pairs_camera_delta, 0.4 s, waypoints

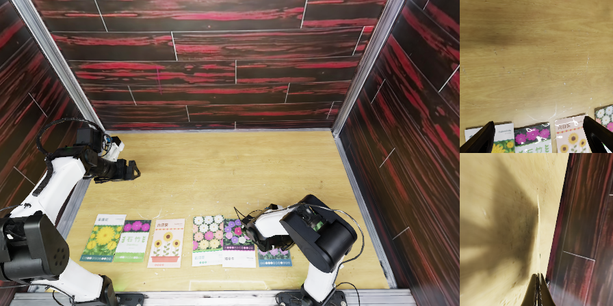R 251 266 850, 81 0 59, 42 -70 -58, 3. L -362 77 860, 21 27 94, 98 -10 -18, 94. Camera 883, -1 -63 -77

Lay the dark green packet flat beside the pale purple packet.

R: position x=+0 y=+1 z=-4 rotation rx=-1.0 ry=+0.6 rz=-1.2 grip=-3 | L: position x=-18 y=-9 z=+6 rotation rx=+2.8 ry=-4.4 rz=+1.5 grip=+1
